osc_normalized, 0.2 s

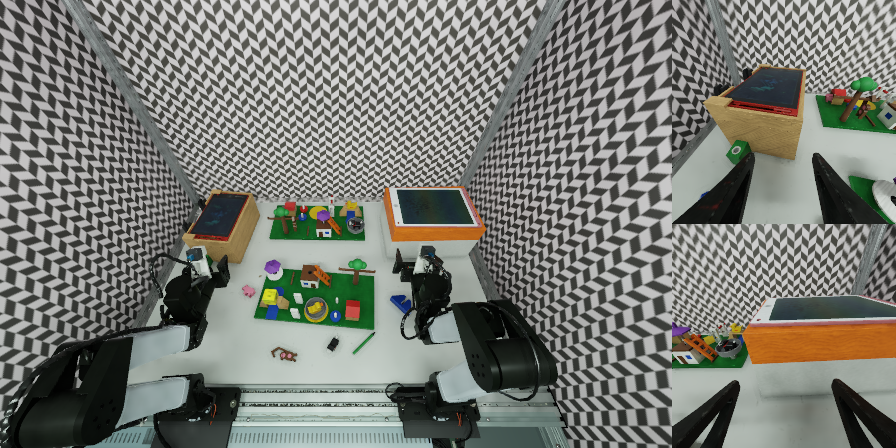R 377 -292 141, 100 -2 -9, -2 -100 -2, 92. L 358 330 137, 97 8 -21, 9 -100 1, 57. Camera -47 -54 795, 64 1 -77, 0 -100 -1

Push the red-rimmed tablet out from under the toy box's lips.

[0.000, 0.000, 0.000, 0.000, 0.000, 0.000, -1.00, -0.065, 0.047, 0.002, 0.046, 0.188, -0.051, -0.24]
